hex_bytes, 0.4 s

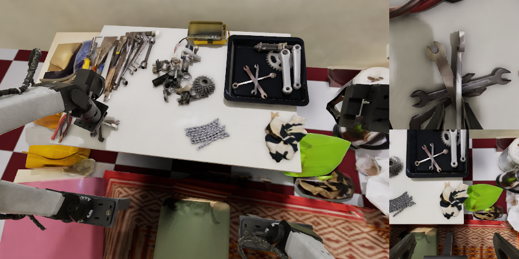R 282 309 140, 5 88 46, 99 1 -12, 93. L -394 592 243, -32 94 11, 38 2 93, 25. Camera 618, -6 94 32, 100 6 0

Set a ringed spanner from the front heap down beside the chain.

800800800800800800000801804802800800800BF5
